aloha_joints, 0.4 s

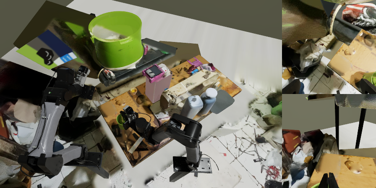R joints 65 108 38 65 16 5, 239 104 141, 66 75 -10, 74 -66 -8, 4. L joints -4 64 79 -61 6 12, 294 278 309, 68 -14 -72, -28 -96 -8, 92. Camera -190 -31 993, 55 3 -83, 5 -100 0
[-0.070, 1.113, 1.387, -1.069, 0.102, 0.214, 1.00, 1.138, 1.882, 0.664, 1.132, 0.284, 0.091, 0.04]

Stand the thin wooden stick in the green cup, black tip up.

[-0.070, 1.113, 1.387, -1.069, 0.102, 0.214, 1.00, 1.131, 1.899, 0.659, 1.129, 0.284, 0.093, 0.00]
